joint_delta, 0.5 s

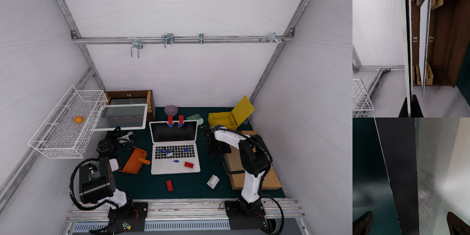R joints 24 111 74 -66 24 29, 297 -241 45, -1 -45 -89, 0 -89 45, 92. L joints 22 88 26 62 20 89, 405 407 190, 100 4 0, 0 3 -100, 5. Camera -134 52 890, 66 0 -75, -1 -100 0

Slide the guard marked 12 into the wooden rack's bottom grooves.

R492500526461497500499 L500500500500500500495
